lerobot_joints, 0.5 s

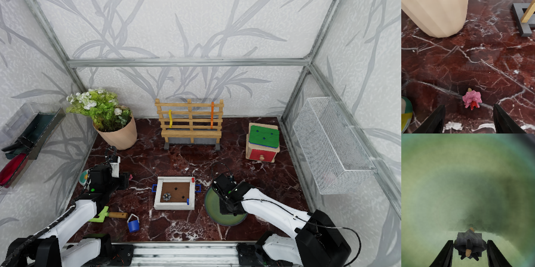R joints 42 71 37 -50 7 41, 169 -186 54, 18 -1 -98, 0 -100 1, 37. L joints 1 63 21 1 0 0, 307 305 87, 76 0 -66, 0 -100 -1, 56. Camera -111 -71 898, 63 1 -78, 0 -100 -1
{"right_j1.pos": 41.8, "right_j2.pos": 71.3, "right_j3.pos": 37.5, "right_j4.pos": -49.9, "right_j5.pos": 7.3, "right_j6.pos": 40.6, "right_grip.pos": 40, "left_j1.pos": 0.6, "left_j2.pos": 63.4, "left_j3.pos": 21.4, "left_j4.pos": 0.7, "left_j5.pos": -0.4, "left_j6.pos": -0.1, "left_grip.pos": 61}

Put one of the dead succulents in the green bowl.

{"right_j1.pos": 41.8, "right_j2.pos": 71.1, "right_j3.pos": 37.7, "right_j4.pos": -49.9, "right_j5.pos": 7.3, "right_j6.pos": 40.5, "right_grip.pos": 60, "left_j1.pos": 0.6, "left_j2.pos": 63.4, "left_j3.pos": 21.4, "left_j4.pos": 0.7, "left_j5.pos": -0.4, "left_j6.pos": -0.1, "left_grip.pos": 61}
